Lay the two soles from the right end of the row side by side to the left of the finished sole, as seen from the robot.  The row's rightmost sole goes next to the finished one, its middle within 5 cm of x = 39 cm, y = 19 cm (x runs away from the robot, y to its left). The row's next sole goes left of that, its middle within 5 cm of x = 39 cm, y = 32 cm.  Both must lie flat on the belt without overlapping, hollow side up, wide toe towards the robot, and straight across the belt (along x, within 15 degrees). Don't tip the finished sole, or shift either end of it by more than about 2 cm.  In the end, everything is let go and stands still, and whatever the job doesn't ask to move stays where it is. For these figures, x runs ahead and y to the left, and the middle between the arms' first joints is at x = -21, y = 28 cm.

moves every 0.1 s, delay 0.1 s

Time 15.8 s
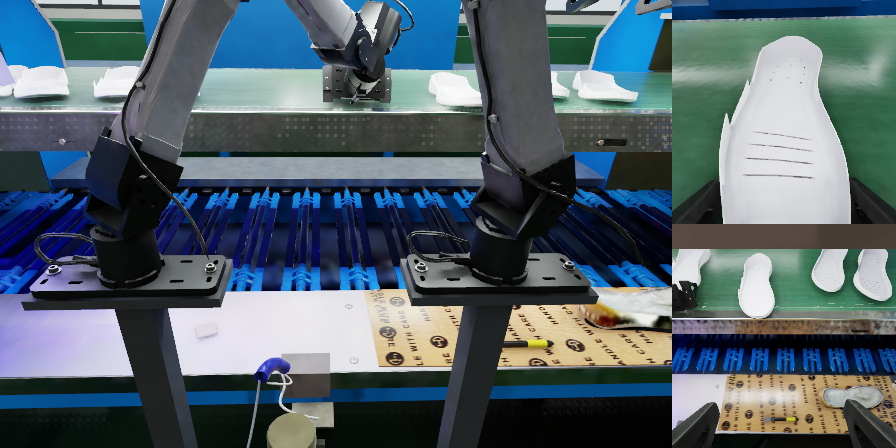C528 R586501409496558581600501504092 L509544486490540591599503510088

L509501498
L509501497
L508501497
L508501497
L508500497
L508500497
L508501497
L508501497
L508500497
L508500497
L508501497
L508500497
L508500497
L508501497
L508500497
L508501497
L508501497
L508501497
L508500497
L508501497
L508501497
L508500497
L508501497
L508501497
L508500497
L504500499
L500500500500499498500
L500501500500499498514
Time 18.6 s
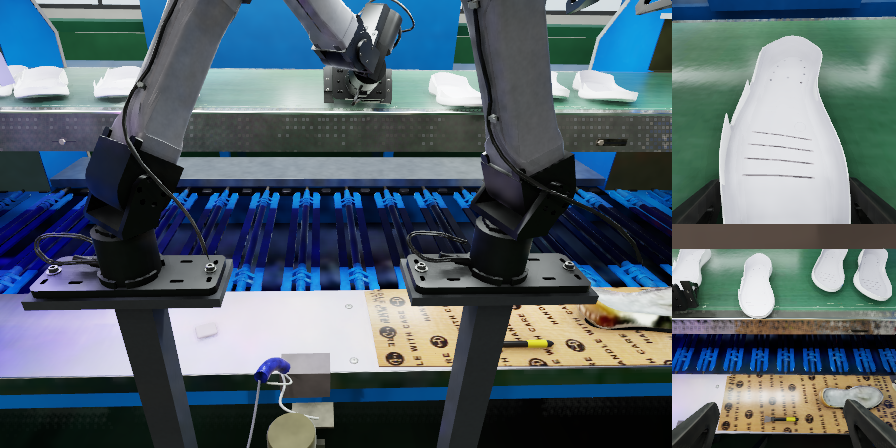C528 R586501409496558581600501504092 L509544487490539592600503510088

L500501500500499498505
hold
hold
hold
hold
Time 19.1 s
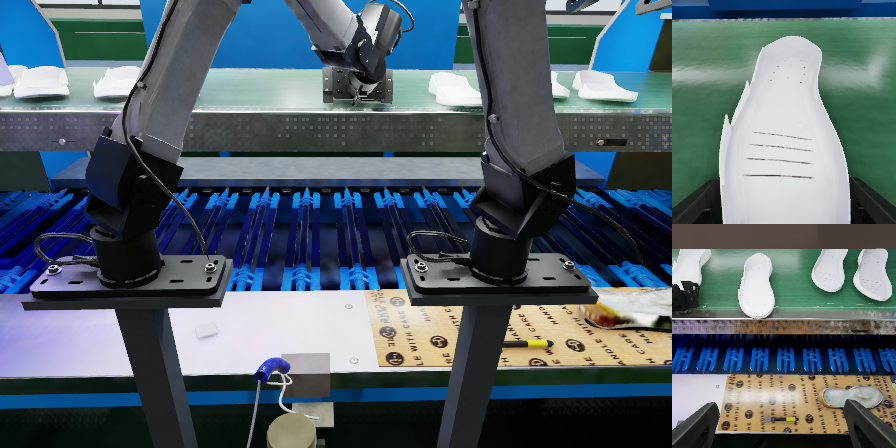C528 R586501409496558581600501504092 L509544487490539591599502510091

L501496491
L501492482
L502487468
L501481456
L498476459
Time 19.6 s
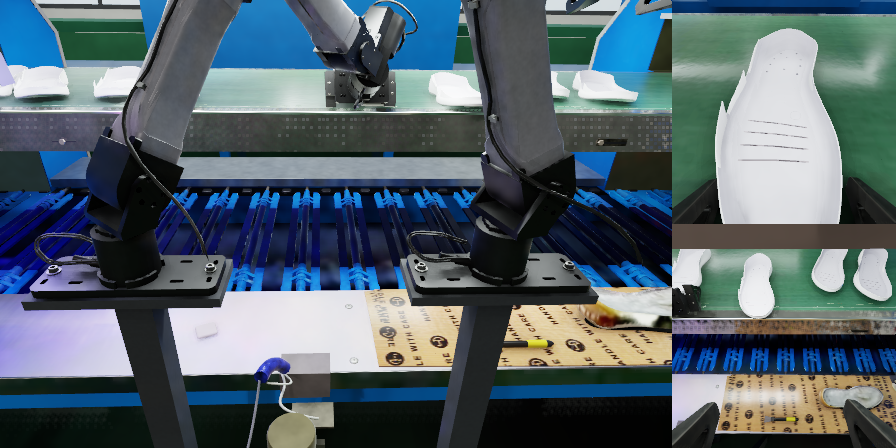C528 R586501409496558581600501504092 L512545481492540591600501509092

L489472460501497501500
L478474460501495502500
L472480457499494503500
L462484466499493503500
L453488476500491503500
